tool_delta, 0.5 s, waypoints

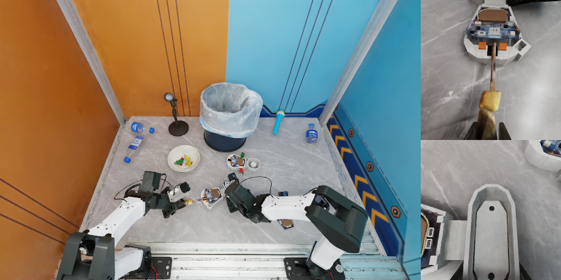R 88 863 394, -23 75 62, 93 -2 36, 42. L -125 829 344, 61 76 25, 41 -3 -91, 19. Camera 882, -1 77 63, 100 1 0

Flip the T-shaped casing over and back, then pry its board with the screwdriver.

R473513503495491495458 L487497512499524504481
